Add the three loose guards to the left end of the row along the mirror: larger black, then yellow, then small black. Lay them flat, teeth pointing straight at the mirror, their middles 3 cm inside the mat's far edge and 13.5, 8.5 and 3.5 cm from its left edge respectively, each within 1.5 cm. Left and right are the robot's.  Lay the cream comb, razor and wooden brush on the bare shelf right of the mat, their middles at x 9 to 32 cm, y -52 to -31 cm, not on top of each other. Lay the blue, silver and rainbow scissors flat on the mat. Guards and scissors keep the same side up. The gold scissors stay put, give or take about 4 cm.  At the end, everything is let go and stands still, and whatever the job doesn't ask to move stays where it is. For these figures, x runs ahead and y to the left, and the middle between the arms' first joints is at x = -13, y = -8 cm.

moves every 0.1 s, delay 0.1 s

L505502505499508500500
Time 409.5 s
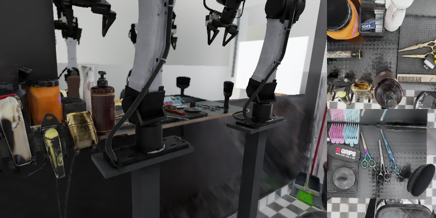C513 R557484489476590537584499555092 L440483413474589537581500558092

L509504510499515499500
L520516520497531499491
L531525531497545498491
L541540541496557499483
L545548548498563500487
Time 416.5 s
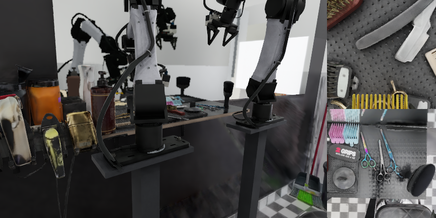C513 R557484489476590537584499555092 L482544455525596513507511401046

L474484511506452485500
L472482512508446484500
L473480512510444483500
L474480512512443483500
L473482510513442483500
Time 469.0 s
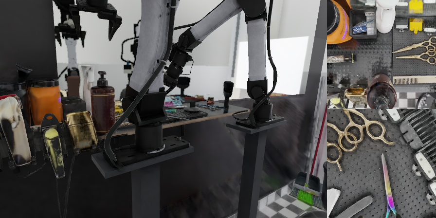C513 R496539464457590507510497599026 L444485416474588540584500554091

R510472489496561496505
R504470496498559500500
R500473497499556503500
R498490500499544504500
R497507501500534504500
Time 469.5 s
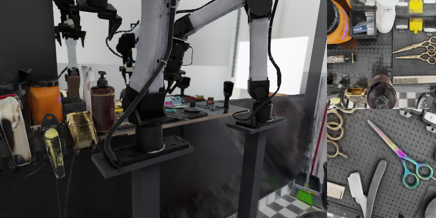C513 R502534455480596521566497575031 L444485416474588540584500554091

R498511504501522503500
R499511504501513502500
R502507504501507501500
R503504503502504500500
R503501503502503500500
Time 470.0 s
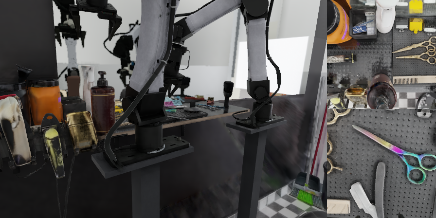C513 R500538455483596524581500558031 L444485416474588540584500554091

R502500503
R501499503
R501499503
R501499503
R501499502
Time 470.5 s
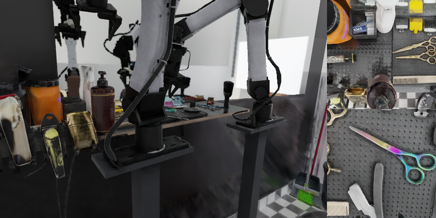C513 R501538455483595525583500556031 L444485416474588540584500554092

hold
hold
hold
hold
R498509499
R497518499
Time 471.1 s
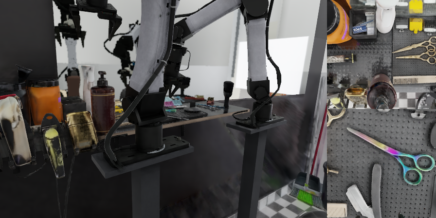C513 R501539456483595526583499556031 L444485416474588540584500554092

R497529499
R498536499499500497500
R500535499499500497500
R501531499
R502523499
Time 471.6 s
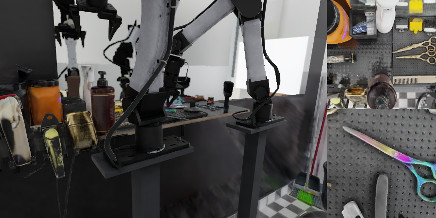C513 R499549456482595527583500556031 L444485416474588540584500554092

R502519499
R502512499
R501507499
R501504499
R500504499
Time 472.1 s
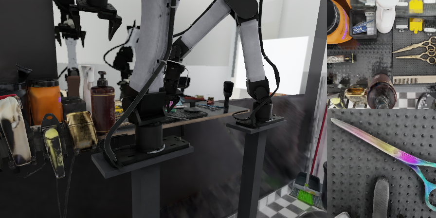C513 R499554456483595526583500556031 L444485416474588540584500554092

R500504499
R500504500
R500503500
hold
hold
hold
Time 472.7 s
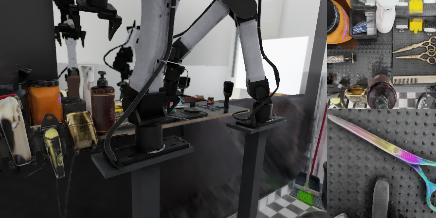C513 R500555456484595526583499556031 L444485416474588540584500554092

hold
R500499500500500500477
R500499500500500500477
R500499500500500500490
R499499500500500500495
R499499500500500500495
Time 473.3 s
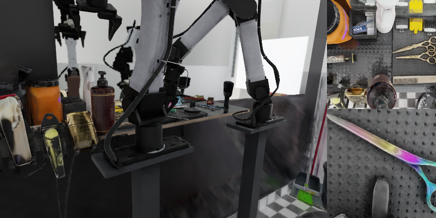C513 R500555456484595526583499556014 L444485416474588540584500554092

R499499500500500500495
R497492501501500502504
R495486501501500504500
R493476501502500507500
R491467502503500510500
R489456502503500514500
R489451503504500515500
R508456509502493510500
R526463515501486505500
R550475523500477499500
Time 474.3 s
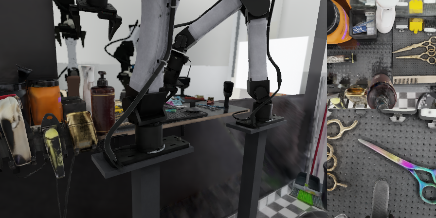C513 R498542457471591529581508558014 L444485416474588540584500554092

R563485526499469496500
R569493525499462495500
R567495523500457497500
R564496521500452497500
R562496521501449498500
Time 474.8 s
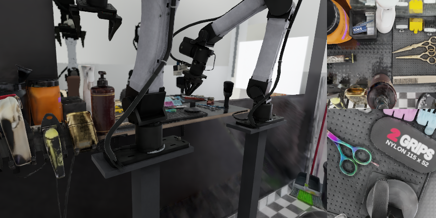C513 R524538471473594520567504574014 L444485416474588540584500554092

R552502518503450501500
R542505519505453504500
R524515512504462504500
R513523505503471504500
R503521500502480505500
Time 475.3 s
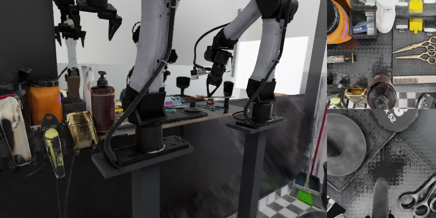C513 R550541480473596505528503596014 L444485416474588540584500554092

R502518495500487504500
R499509495499492504500
R498503495499495504500
R497501496499497505500
R497501496499498505500
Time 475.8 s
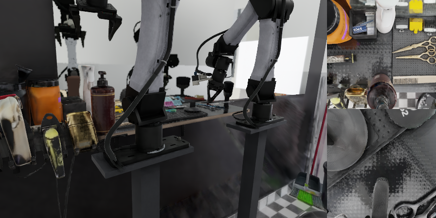C513 R551548481472596503512501599014 L444485416474588540584500554092

R497500496498499505500
R498500496498499504500
R498500497499499503500
R498500497
R499499498
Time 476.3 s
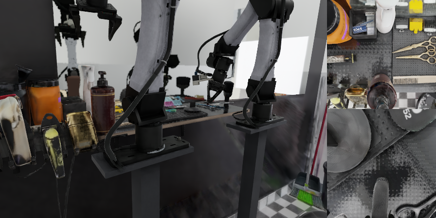C513 R551548481470595501511502599014 L444485416474588540584500554092

hold
hold
hold
hold
R501506501
R501514502500499500500
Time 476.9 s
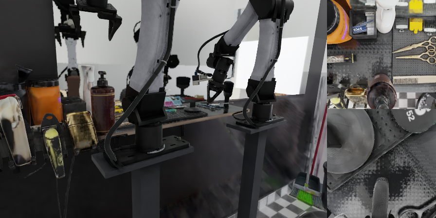C513 R551548480469595501510502599014 L444485416474588540584500554092

R501519502
R501523500
R501521498
R501517497
R500511498
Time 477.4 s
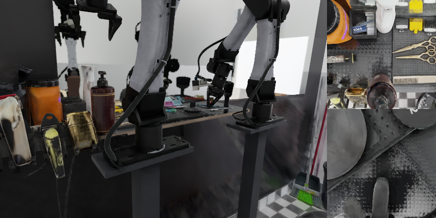C513 R551554481468595502509501600014 L444485416474588540584500554092

R500507498
R500504499
R500504499
R500504499
R500503499
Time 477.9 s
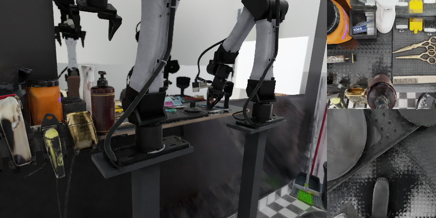C513 R551556481468595501509502600014 L444485416474588540584500554092

hold
hold
hold
R500500500500499500516
R500500500500499500516
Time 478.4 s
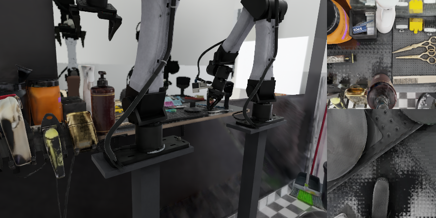C513 R551557481469595501509503600017 L444485416474588540584500554092

R500500500500499500510
hold
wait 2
R499493503503500501500
R498486506506500502500
R497476510510500504500
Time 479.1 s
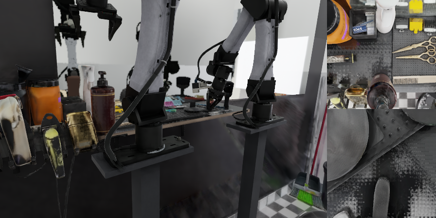C513 R551557481468595501508502600029 L444485416474588540584500554092

R496468512514500505500
R495462513516500506500
R496459512517501506500
R498460515509512503500
R501461518501522500500
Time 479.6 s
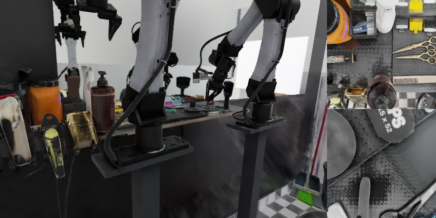C513 R549545485463591516509486599029 L444485416474588540584500554092

R503470528494537499500
R504476538493548498500
R506488534490551499500
R507492530489551499500
R506496525492544500500
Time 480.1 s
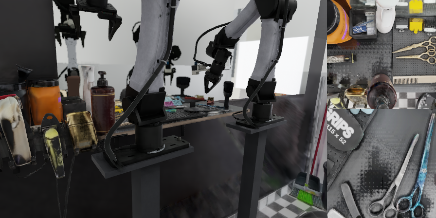C513 R550538493471593521545494589029 L444485416474588540584500554092

R504501523495538501500
R503504516498526500500
R502504513501516500500
R501500510503509499500
R502498507503505498500
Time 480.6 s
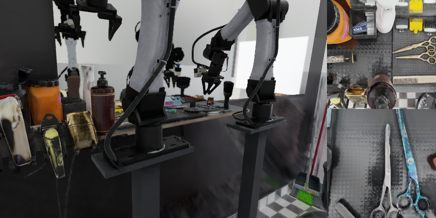C513 R551541498478595520576504564029 L444485416474588540584500554092

R503499504502504497500
R502499504502503497500
R502499503502503498500
R502499503502502498500
R501499502501502498500
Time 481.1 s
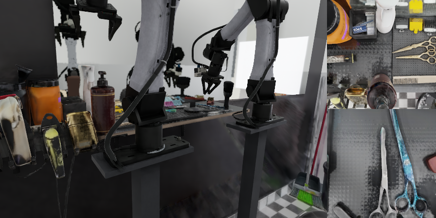C513 R551540499479595522579503562029 L444485416474588540584500554092

hold
hold
hold
hold
hold
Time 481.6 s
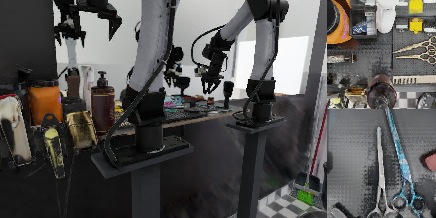C513 R552541500481595523580501560029 L444485416474588540584500554092

hold
R498508503
R497517505
R497529505
R498538500
R500538495497500499500
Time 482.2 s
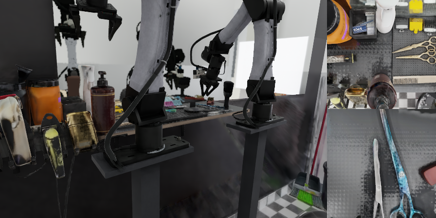C513 R550545504480594526580500561029 L444485416474588540584500554092

R501534493497500499500
R503526493497500499500
R503522493497500499500
R503515494
R503510494
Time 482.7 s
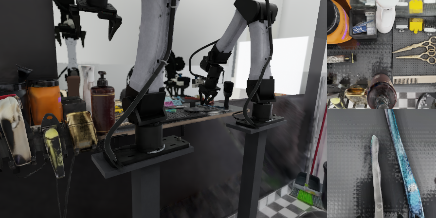C513 R550555504480595525580501561029 L444485416474588540584500554092

R503507494
R503506494
R503506494
R502504495
R501502498
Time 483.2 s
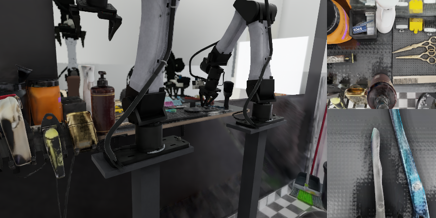C513 R550557502481595524580501561029 L444485416474588540584500554092

hold
hold
hold
R500500500500500500478
R500500500500500500478
R501500500500500500491
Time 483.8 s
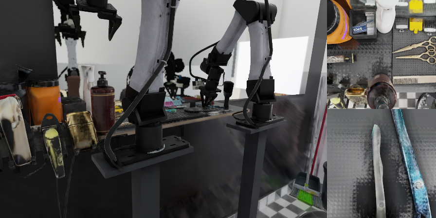C513 R550557502481595524580501561014 L444485416474588540584500554092

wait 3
R499494502502500501504
R499487504504500502500
R498477507507500503500
R497468509510500504500
R495458512514500505500
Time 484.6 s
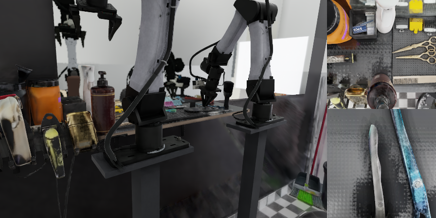C513 R550556502480595525580500561011 L444485416474588540584500554092

R495454511515500505500
R484455496510496504500
R472458480505492502500
R453466462501486500500
R440469457501485501500
